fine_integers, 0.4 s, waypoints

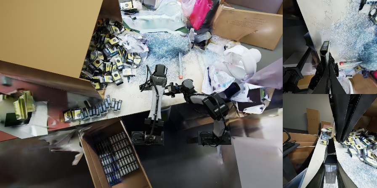R 307 150 136, -10 99 -3, 98 11 16, 22. L 311 167 204, 12 -9 -99, 99 8 11, 2. Camera -53 281 1437, 26 0 -97, -1 -100 0
30692,15027,13627,-10662,-13932,-12343,2209,31140,16737,20377,20328,21927,211,247

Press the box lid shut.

30706,15035,13645,-10636,-13937,-12331,2018,32273,16798,21041,20275,22338,1773,144
